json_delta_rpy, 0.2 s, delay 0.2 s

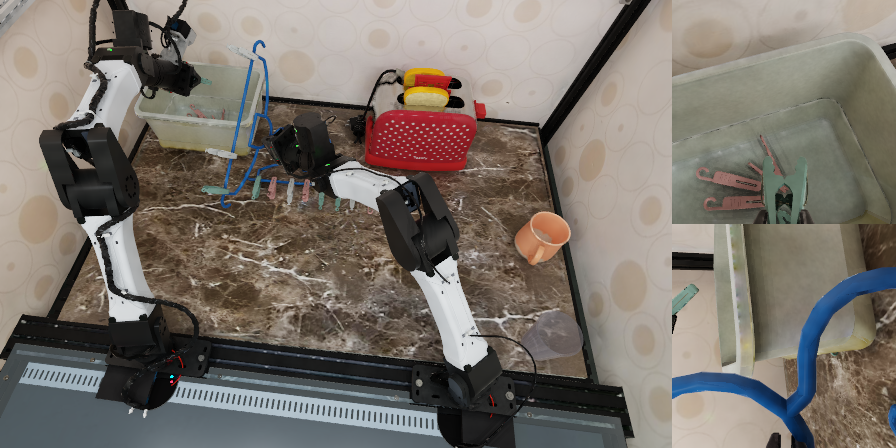R 482 168 128, 53 78 -32, -12 -31 -94, 6. L 587 354 202, 71 -25 -66, -32 -95 2, 15. Camera -148 -47 837, 51 3 -86, 11 -99 3

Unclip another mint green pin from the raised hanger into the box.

{"right": {"grip": 0.00}, "left": {"grip": 0.00}}
